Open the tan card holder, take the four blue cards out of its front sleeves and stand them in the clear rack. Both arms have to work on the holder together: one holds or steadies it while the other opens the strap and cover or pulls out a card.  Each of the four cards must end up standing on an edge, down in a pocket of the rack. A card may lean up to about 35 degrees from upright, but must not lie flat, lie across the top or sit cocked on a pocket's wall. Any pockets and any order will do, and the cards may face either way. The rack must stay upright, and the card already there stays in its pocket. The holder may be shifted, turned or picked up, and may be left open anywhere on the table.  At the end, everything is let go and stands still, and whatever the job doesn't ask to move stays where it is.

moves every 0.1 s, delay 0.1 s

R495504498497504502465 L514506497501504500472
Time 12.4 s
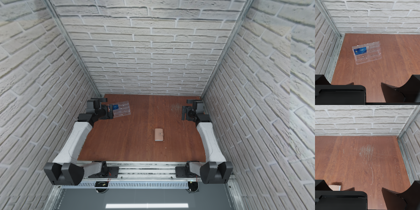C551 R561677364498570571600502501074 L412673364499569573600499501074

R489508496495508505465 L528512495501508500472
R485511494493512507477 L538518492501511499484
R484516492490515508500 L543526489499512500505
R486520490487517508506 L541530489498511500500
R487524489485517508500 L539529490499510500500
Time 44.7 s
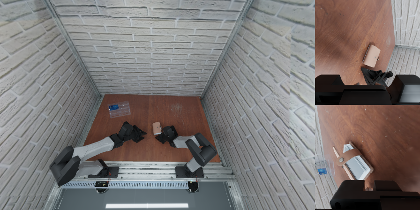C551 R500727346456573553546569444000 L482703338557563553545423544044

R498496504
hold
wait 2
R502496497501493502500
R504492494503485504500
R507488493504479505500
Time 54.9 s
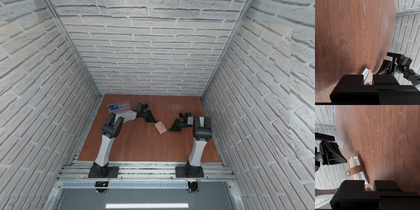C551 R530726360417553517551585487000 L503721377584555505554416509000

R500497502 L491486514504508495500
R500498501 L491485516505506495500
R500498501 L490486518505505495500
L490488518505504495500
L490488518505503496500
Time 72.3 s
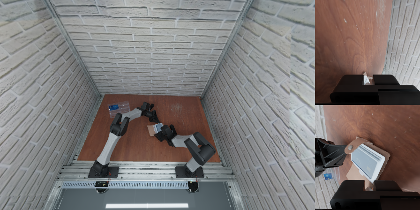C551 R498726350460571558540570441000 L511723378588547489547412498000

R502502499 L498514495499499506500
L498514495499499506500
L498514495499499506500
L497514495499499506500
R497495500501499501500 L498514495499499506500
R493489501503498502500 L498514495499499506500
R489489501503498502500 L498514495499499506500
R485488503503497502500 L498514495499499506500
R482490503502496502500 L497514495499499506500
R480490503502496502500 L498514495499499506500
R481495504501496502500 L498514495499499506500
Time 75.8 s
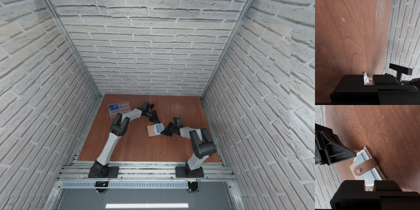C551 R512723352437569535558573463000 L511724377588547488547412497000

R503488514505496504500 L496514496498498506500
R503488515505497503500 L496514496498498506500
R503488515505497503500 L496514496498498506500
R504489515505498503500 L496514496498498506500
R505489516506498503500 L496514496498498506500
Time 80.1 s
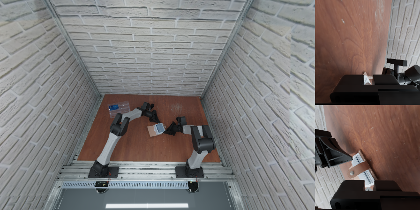C551 R518724354431566532553575461000 L512724378588547489547412496000

R513507513502507496500 L495514494497499506500
R513506512503506496500 L495514494497499506500
R513506512502507496500 L494514493497499506500
R514506512502507496500 L494514493496499506500
R512506511502506496500 L494514493496499506500
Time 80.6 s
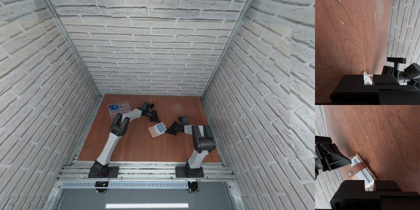C551 R521724356433566534552575459000 L512723378588547490547412496000

R509506510502505496500 L494514492496499506500
R506506508502504496500 L494514492496500506500
R505506506502503496500 L494514492496500506500
R504506506501503497500 L494514492496500506500
R504505506501503497500 L494514492496500506500
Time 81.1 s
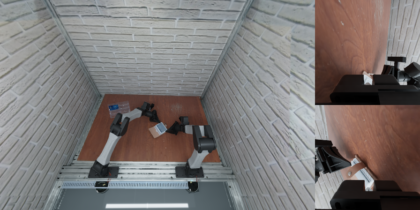C551 R523724357434566536552575458000 L512724378588547490547412496000

R504505506501503497500 L494514492496500506500
R504505506501503497500 L494514492496500506500
R504505506501503497500 L494514492496500506500
R504505506501503497500 L494514492496500506500
R504505506501503497500 L494514492496500506500
R504505505501503497500 L494514492496500506500
R504505506501503497500 L494514492496500506500
R504505505501503497500 L494514492496500506500
R503505502501502497500 L496509495497500505514
R501505498501502497500 L499504497499500504514
R502505495501502497500 L499498500500500504513
R503505492501502497500 L497497503501498505500
R506505489500503497500 L497489504503498504500
R509504486500504497500 L497482506505498502500
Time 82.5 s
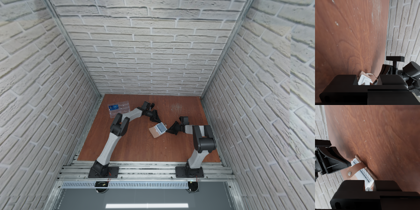C551 R523724357434566537552575459000 L513722378588546489546411495013

R513500487500497497500 L497473508506498501500
R515497486500490498500 L497465510508498500500
R511495482498482499500 L490460501506490501500
R503496472494475501500 L484456493505482502500
R495504458487471503500 L481454487503476502500
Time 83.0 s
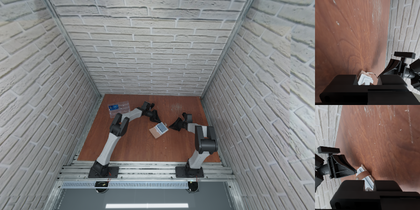C551 R531718368437562547559577477000 L510722375586551495551414497012

R491511449482470504500 L485452492504472499500
R489512446479472504500 L492451501507470496500
R488507448480475505500 L496450504508469495500
R483504455480481506500 L501448511510470493500
R479503460480487506500 L504443518512473491500
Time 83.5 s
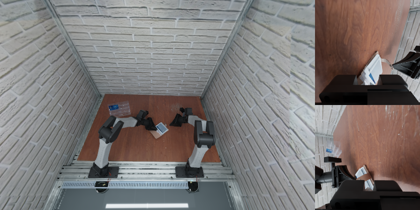C551 R532718369430564531567574495000 L503727359575565514562425521013

R478504463479491506500 L506440524514476489500
R479505461479493506500 L506439528514482487500
R483506459480494506500 L506443527513484487500
R486507457479495506500 L506445525512486487500
R487507456479496506500 L505446521511487487500
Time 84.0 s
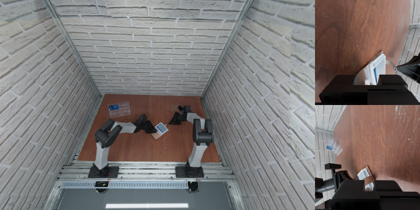C551 R529717371429565529567574497000 L503727358568567530559426531013

R487507457479496506500 L506448518511488488500
R487507457480496506500 L506450516510489488500
R489508459480496505500 L506452515509489489500
R492508462482497504500 L505452515508491489500
R496507468484498502500 L505452515508494489500
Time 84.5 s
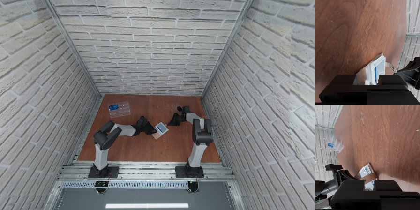C551 R526718366426563521564577494000 L504727357563566540556425535013

R499505476488499501500 L505452515507497488500
R500501485493500500500 L505452515507498488500
R501500492496500499500 L505452515507498488500
R501500496 L505452515507499489500
L505454515507499489500
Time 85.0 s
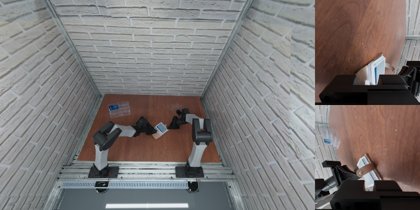C551 R526719360425564514563577485000 L504725357563566542555424536013

R501499502 L506458513507499490500
R501499503 L505468510506500492500
R501499504 L503481507503500495500
R501499504 L501493504
R501499503 L500499502
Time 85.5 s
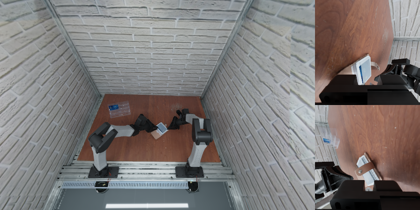C551 R526719359425564513563577485000 L505715360567557547548418531013

R501499503
R501499503
R501499503
R501499503
R501498503
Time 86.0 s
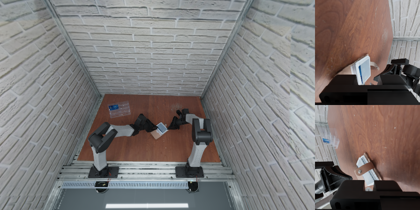C551 R526719359425565513563576485000 L505715361568557546547418531013

R500498503 L500502500
R500498503 L499503499
R500498503 L499503499
R500498503 L499503499
R494497504502498501520 L505506502500501501500
R489497505503496501520 L512509505
R490498505502496501517 L511509504
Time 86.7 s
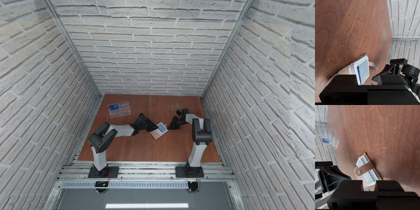C551 R525719359425565513564576486022 L507713362569555547546416530013

R489498506502496501500 L512516502498502502500
R491500505501497501500 L510520500498502503500
R490502504500497501500 L512520501498502503500
R492504502 L509517498498502502500
R496505502 L509516496498502502500
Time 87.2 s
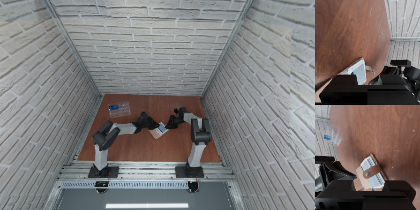C551 R521717360424564511564576493020 L510714366569554548546416529013

R499506502 L509516494498503502500
R500506502 L512516495498503502500
R500506502 L513517495498503502500
R500506502 L513517494498503502500
R500506502 L510516492498503502500
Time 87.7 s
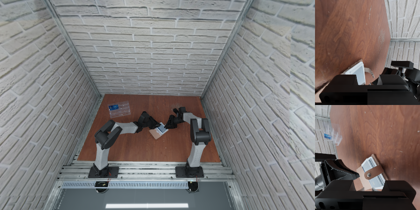C551 R521717361424564511564576493020 L512715368569554547546416529013

R500505501 L507515491498503503500
L506514491498503502500
L506514491498502502500
L505515490498502503500
L505515490498502503500
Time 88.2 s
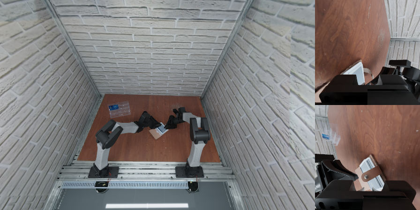C551 R521719361424565510564576492020 L513716368570554547546416529013

L504514491498502502500
L501510495
L499504499
hold
hold
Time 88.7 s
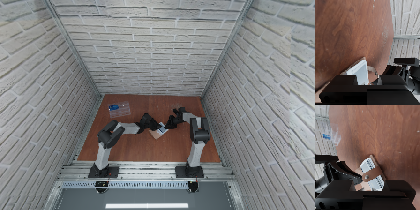C551 R521719361424564510564577492020 L514719365570556545548417529013

hold
R501502501
R503505502499501499500
R504508504498501499500 L498503500499500501500
R505509504498502499500 L497506499
R505506503 L497506499
R506506503 L496509498498500502500
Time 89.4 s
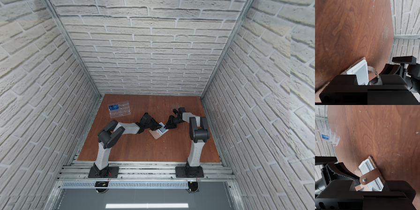C551 R521721362424564509564577490020 L514719365570556545548417529013

R506506504498502499500 L495512497498500502500
R505507503 L495512497498500502500
R504505502 L494515497497500503500
R504504501 L493516496497500503500
R504504501 L493515496497500503500
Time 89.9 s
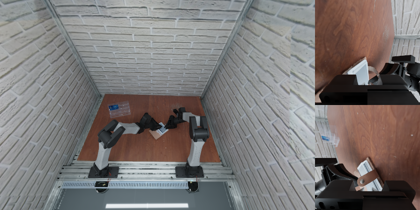C551 R521721363423564509563577489020 L514720365569557544549418530013

R504504501 L494514496497500503500
R504504500 L494512496498500502500
R504504500 L494512496498500502500
R504504500 L494512496498500502500
R504503500 L494511496498500502500
R504503500 L495510496
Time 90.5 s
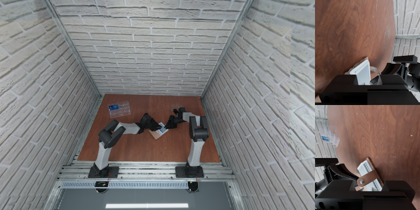C551 R521722363423563509562577489020 L514722365569558543549419531013

R504503500 L498506498
R503503499 L498506497
R502503499 L498506497
R501502498 L498505498
R501502498 L498505498
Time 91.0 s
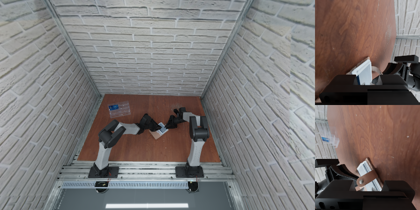C551 R522722363424564510563577488020 L514722365569558544549418531013

R501502498 L498505498
R500502498 L498505498
R500502498 L498505498
R501502498 L498505497
R500502498 L498505497
R500502498 L498505497
R500502498 L498505498
R500502498 L498505498
R500502498 L496505496
R500502498 L494505493498500502500
R500502499 L492505491497500503500
R500502499 L490505489496500503500
R500502499 L488505488496500504500
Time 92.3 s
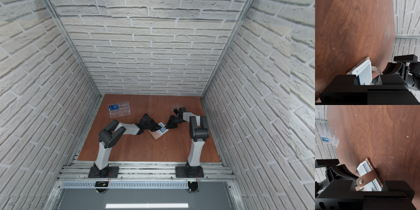C551 R522722363424564510563577488020 L514722364570556545548417529013

R500502498 L486505486495500505500
R500501499 L486505485495500505500
L485505485494500505500
L486504486494499505500
L486504486495499505500
